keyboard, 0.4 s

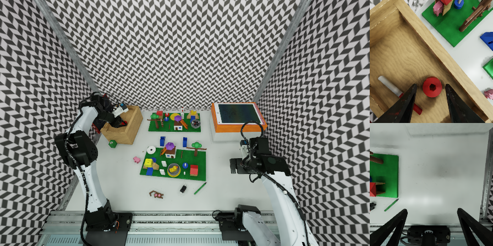R 267 640 255, 0 94 35, 100 0 0, 90. L -411 675 568, 36 86 35, 69 1 -72, 52. Camera 795, -1 77 64, 100 1 0

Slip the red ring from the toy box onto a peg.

R> x1 L> x29
